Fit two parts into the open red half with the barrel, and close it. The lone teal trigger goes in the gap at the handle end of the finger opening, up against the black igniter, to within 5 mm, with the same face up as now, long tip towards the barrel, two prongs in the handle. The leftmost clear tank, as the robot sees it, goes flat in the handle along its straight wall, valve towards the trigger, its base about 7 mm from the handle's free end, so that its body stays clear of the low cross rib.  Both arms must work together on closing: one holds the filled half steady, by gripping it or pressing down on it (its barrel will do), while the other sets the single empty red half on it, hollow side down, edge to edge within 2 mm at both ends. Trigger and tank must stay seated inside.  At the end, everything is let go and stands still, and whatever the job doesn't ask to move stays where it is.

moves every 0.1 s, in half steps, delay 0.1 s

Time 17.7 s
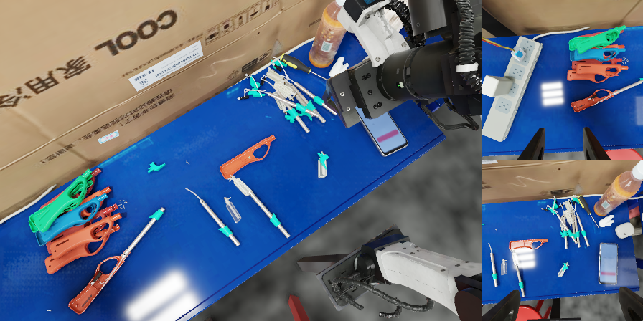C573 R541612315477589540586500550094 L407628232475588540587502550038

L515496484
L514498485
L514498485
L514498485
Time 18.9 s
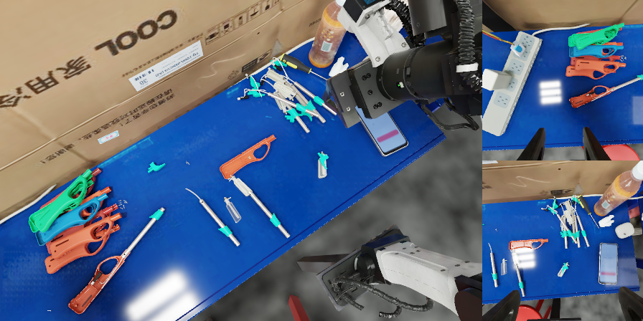C573 R541612315477589540586500550094 L408628230476589540586501551038

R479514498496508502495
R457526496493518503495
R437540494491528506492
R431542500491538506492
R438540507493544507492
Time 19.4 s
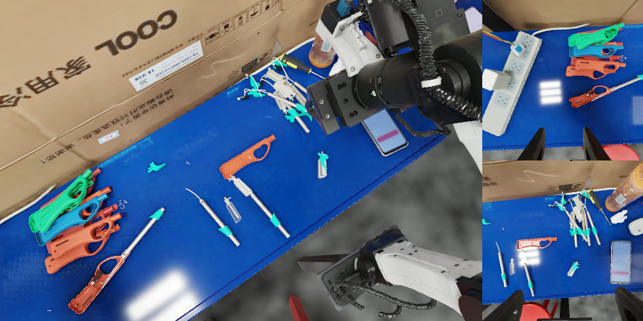C573 R533617313477591535588504548086 L408628230476589540586501551038

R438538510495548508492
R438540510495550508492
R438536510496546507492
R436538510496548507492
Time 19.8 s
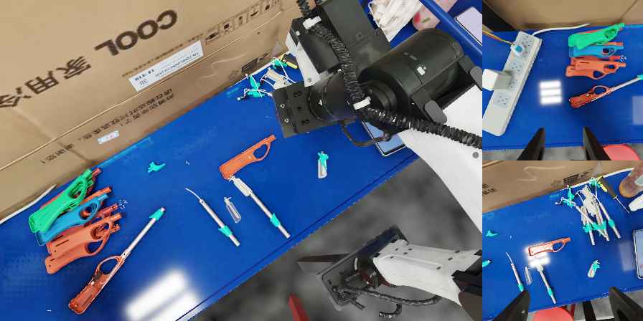C573 R522624311481593532594509532074 L408628230476589540586501551038

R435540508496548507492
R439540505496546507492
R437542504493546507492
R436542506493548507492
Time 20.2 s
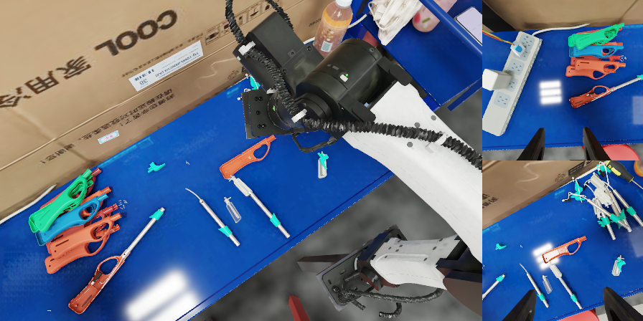C573 R510631310484594530598512514063 L408628230476589540586501551038

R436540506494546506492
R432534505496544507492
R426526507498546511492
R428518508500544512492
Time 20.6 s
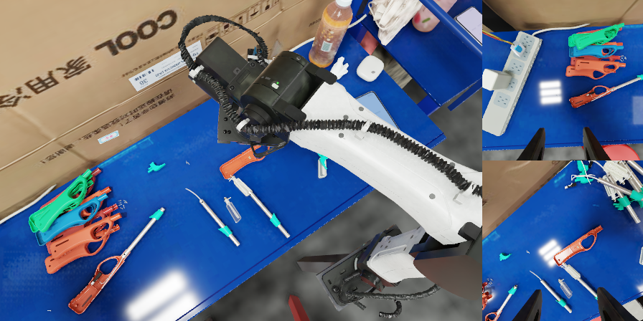C573 R500641309489596525599512495052 L408628230476589540586501551038

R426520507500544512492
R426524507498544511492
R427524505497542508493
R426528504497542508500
